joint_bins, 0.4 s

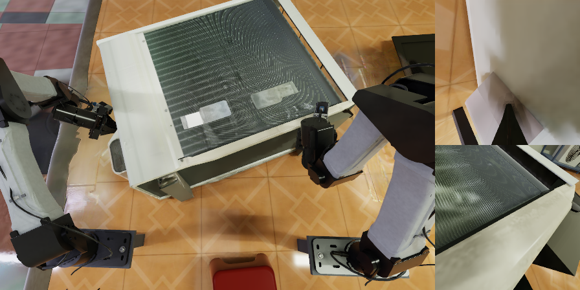R joints 19 126 25 58 36 9, 351 -294 268, 74 -36 -57, -24 -93 28, 0. L joints 26 160 102 -63 44 8, 366 359 200, -3 -78 -63, 51 -55 66, 0. Camera 54 0 887, 36 2 -93, 3 -100 -1

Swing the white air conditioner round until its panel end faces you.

124 126 132 128 138 128 0 126 129 126 127 127 129 0
